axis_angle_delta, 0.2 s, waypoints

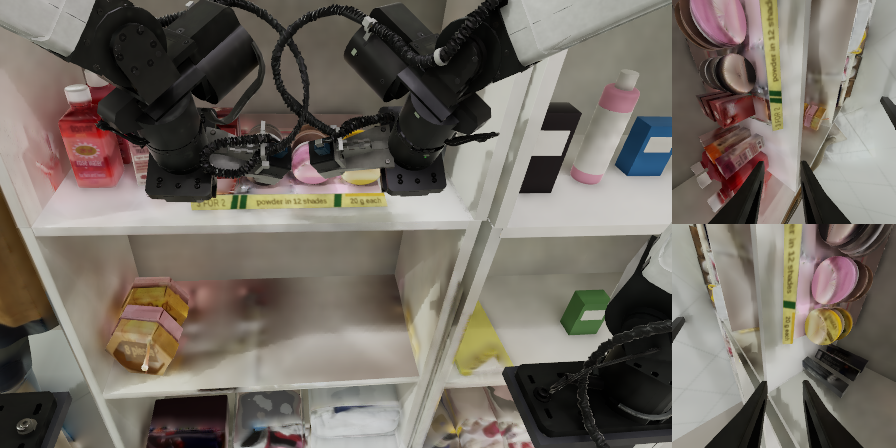R 281 -134 456, 60 -1 -80, 80 4 60, 36. L 276 115 454, 58 0 -81, -81 4 -58, 36. Camera -230 13 769, 79 -11 -60, -10 -99 5

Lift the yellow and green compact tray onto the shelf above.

right position: 0.1 0.2 0.2; rotation: 0.77 -0.06 -0.64 1.1; gripper: 3.6
left position: 0.6 -0.2 0.6; rotation: -0.19 -0.93 0.31 1.7; gripper: 3.6
